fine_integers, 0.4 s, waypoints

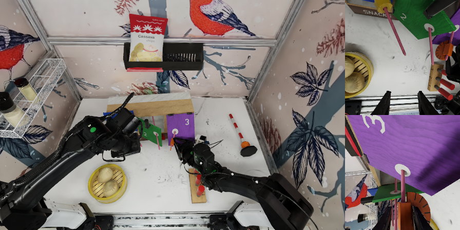R 304 -63 171, 77 59 -24, -21 -12 -97, 28. L 222 105 263, 34 -18 -92, 15 -96 24, 35. Camera -116 -31 883, 63 -2 -77, -1 -100 2
30364,-6277,17129,-16538,8443,-6223,2780,22173,10498,26332,28696,2744,4735,3512

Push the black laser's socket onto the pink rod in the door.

28374,-10046,17986,-16592,8441,-6243,2790,20689,20964,22382,28454,2695,2698,3611
